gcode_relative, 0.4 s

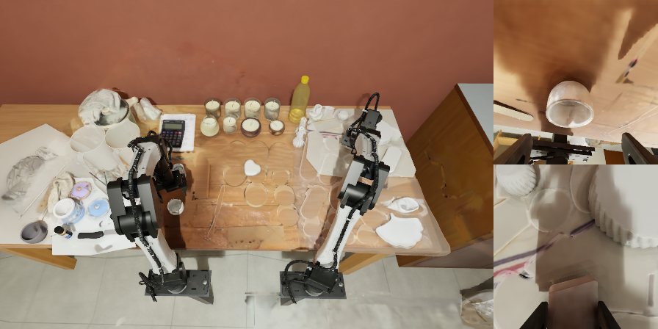R 546 -442 50, 52 -19 -83, -43 -90 -6, 42. L 275 263 80, -23 -10 -97, 35 -94 1, 80. Camera -110 -14 948, 51 2 -86, 2 -100 -1

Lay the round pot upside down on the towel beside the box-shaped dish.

T1 G91 G1 X-1.6 Y-3.1 Z-2.0 A-0.1 B0.3 C-0.5 S29.2
T2 G91 G1 X0.3 Y-0.6 Z0.4 A-0.2 B-0.1 C0.0 S80.7
